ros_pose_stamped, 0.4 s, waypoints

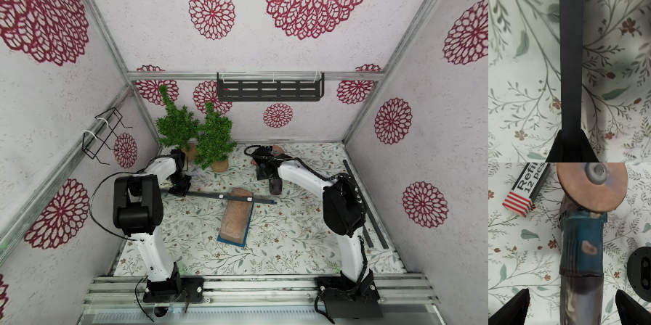R 454 -76 96, 54 -18 -82, -5 -98 18, 87. L 373 340 43, 2 4 -100, 97 -23 1, 14. Camera -56 59 795, 63 0 -77, -1 -100 0
right_pose: {position: {x: 0.4542, y: -0.0759, z: 0.0958}, orientation: {x: 0.954, y: 0.001, z: 0.285, w: 0.092}}
right_gripper: {position: 0.0874}
left_pose: {position: {x: 0.3731, y: 0.3402, z: 0.0429}, orientation: {x: -0.783, y: -0.621, z: -0.023, w: 0.010}}
left_gripper: {position: 0.0140}

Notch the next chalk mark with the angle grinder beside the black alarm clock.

right_pose: {position: {x: 0.5002, y: -0.1037, z: 0.0333}, orientation: {x: 0.954, y: -0.006, z: 0.286, w: 0.094}}
right_gripper: {position: 0.0883}
left_gripper: {position: 0.0000}
